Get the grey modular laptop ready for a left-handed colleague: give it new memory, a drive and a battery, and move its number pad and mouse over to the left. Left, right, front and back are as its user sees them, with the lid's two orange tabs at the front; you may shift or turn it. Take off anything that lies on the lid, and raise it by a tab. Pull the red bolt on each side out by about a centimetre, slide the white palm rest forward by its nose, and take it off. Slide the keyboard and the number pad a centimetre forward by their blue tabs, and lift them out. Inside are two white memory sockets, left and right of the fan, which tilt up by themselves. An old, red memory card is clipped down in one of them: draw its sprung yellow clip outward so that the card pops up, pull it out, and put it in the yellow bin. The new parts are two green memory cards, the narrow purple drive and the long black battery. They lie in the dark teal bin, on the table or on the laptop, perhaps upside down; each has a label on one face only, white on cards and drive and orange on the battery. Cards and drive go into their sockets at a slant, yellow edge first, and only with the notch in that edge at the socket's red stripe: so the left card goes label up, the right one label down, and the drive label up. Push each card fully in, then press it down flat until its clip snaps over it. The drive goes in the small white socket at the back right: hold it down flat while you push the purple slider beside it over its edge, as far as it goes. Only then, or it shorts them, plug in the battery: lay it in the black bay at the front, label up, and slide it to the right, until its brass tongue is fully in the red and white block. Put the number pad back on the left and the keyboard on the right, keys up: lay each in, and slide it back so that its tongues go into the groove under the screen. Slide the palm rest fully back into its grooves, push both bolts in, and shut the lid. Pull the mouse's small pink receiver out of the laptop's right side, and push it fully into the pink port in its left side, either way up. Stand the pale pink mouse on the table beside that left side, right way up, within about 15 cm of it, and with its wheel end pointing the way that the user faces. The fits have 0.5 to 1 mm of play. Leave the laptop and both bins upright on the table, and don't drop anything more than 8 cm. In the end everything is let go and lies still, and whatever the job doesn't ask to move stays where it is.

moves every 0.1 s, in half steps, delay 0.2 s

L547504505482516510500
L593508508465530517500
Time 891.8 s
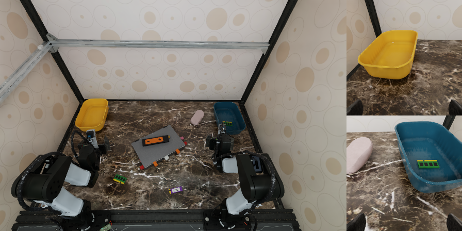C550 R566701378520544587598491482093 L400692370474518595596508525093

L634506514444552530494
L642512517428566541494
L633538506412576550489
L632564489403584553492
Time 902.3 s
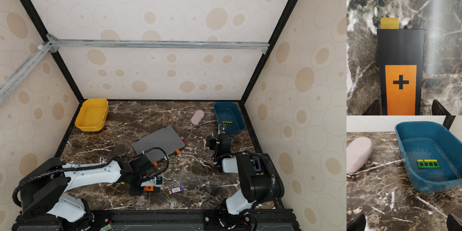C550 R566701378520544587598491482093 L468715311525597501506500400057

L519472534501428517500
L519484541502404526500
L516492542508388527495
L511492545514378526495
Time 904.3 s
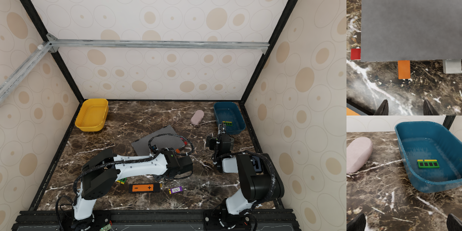C550 R566701378520544587598491482093 L484706334472584545585501552039

L492494512509498508500
L495496508507500504500
L498496503
hold
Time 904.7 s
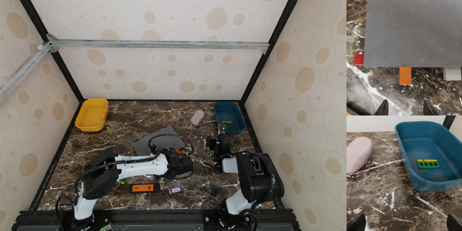C550 R566701378520544587598491482093 L482705336468581549584501554039

hold
hold
hold
L494520506
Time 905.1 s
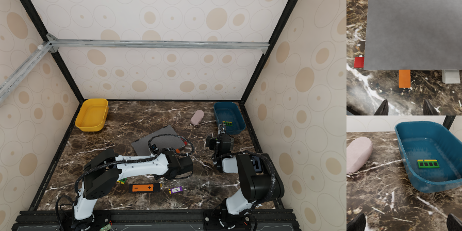C550 R566701378520544587598491482093 L482704336468580550584500554038

L488540514500498500500
L484554521
L484558525
L486554529501498498495
L490546527501500498495
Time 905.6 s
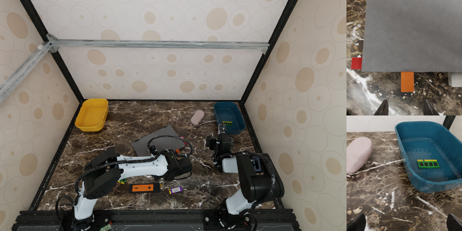C550 R566701378520544587598491482093 L481709337467580550584501554038

L497532519501502498495
L498522513501502498495
L499514509500502500495
L496514507499502502495
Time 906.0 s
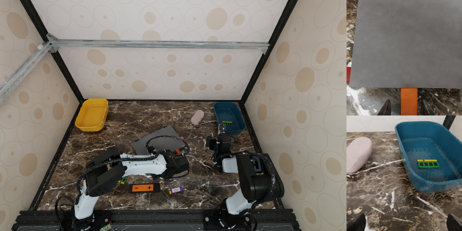C550 R566701378520544587598491482093 L479714340468580550584499555031

L494512506499500502495
L494512506499500502495
L495512504499500502495
L496508502499500502495
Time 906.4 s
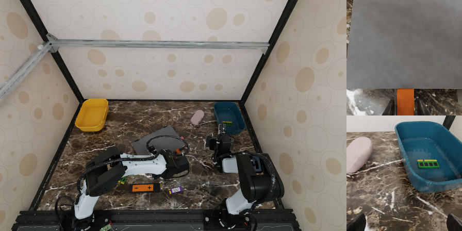C550 R566701378520544587598491482093 L480714340468580550584499555024

L499504502499500502495
L500500500500500500495
L500500500500500500495
L500498500500500500495
